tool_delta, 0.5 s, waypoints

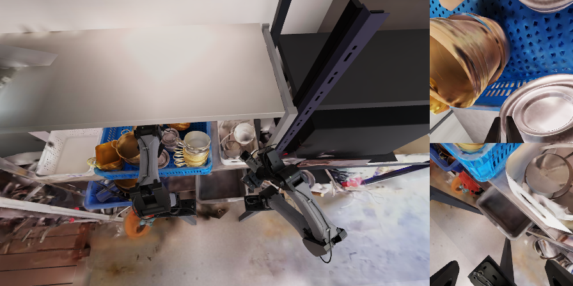R 154 809 264, -42 86 29, 66 6 75, 92. L -310 809 363, -39 92 6, 87 39 -29, 7. Camera 1003, 0 89 46, 100 0 0

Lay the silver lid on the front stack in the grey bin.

R567441520524539516500 L457564474470515492493
